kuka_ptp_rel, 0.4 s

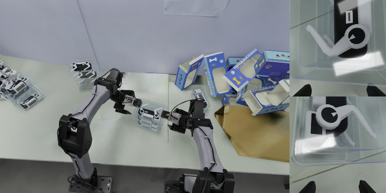R joints -2 72 51 -39 -31 -75, 303 -152 139, 45 50 -74, 90 -27 36, 60. L joints -14 105 92 -62 30 92, 364 56 152, 8 -53 -85, -93 27 -25, 77. Camera -102 -45 960, 55 4 -84, 6 -100 -1

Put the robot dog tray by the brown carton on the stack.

R: PTP_REL {A1 -4.47, A2 8.60, A3 10.54, A4 -5.75, A5 4.59, A6 8.12}
R: GRIP(92.0)
L: PTP_REL {A1 4.16, A2 -5.88, A3 -1.22, A4 -1.54, A5 -2.19, A6 -13.70}
L: GRIP(91.7)
